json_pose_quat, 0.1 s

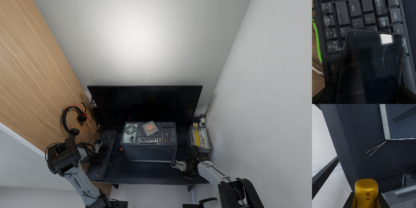R 209 -182 136, 18 18 -97, 96 -23 13, 28. L 326 444 46, 49 -4 -87, -17 -98 -5, 85. Camera -44 -24 984, 70 4 -71, 4 -100 -2
{"right": {"position": [0.209, -0.182, 0.136], "rotation": [0.015, -0.774, -0.620, -0.126], "gripper": 0.028}, "left": {"position": [0.326, 0.444, 0.046], "rotation": [0.004, -0.964, 0.087, -0.252], "gripper": 0.085}}

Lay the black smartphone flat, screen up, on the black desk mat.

{"right": {"position": [0.237, -0.211, 0.135], "rotation": [0.024, -0.796, -0.590, -0.129], "gripper": 0.017}, "left": {"position": [0.322, 0.441, 0.042], "rotation": [-0.004, -0.964, 0.089, -0.249], "gripper": 0.068}}
